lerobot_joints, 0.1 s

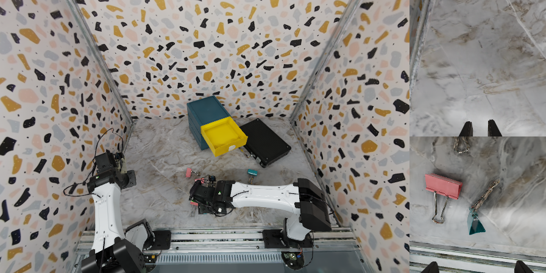R joints 75 99 74 -54 6 74, 109 32 109, 16 15 -98, 3 -99 -15, 62. L joints 26 57 48 -56 5 11, 214 398 163, 44 12 -89, 26 -97 0, 12. Camera -123 51 877, 64 0 -77, -1 -100 -1
{"right_j1.pos": 74.7, "right_j2.pos": 98.9, "right_j3.pos": 73.6, "right_j4.pos": -53.7, "right_j5.pos": 6.2, "right_j6.pos": 73.6, "right_grip.pos": 70, "left_j1.pos": 26.5, "left_j2.pos": 56.5, "left_j3.pos": 48.4, "left_j4.pos": -55.5, "left_j5.pos": 4.7, "left_j6.pos": 10.6, "left_grip.pos": 13}

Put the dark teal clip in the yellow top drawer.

{"right_j1.pos": 74.9, "right_j2.pos": 98.7, "right_j3.pos": 73.1, "right_j4.pos": -52.3, "right_j5.pos": 7.0, "right_j6.pos": 72.7, "right_grip.pos": 68, "left_j1.pos": 26.5, "left_j2.pos": 56.5, "left_j3.pos": 48.4, "left_j4.pos": -55.5, "left_j5.pos": 4.7, "left_j6.pos": 10.6, "left_grip.pos": 12}
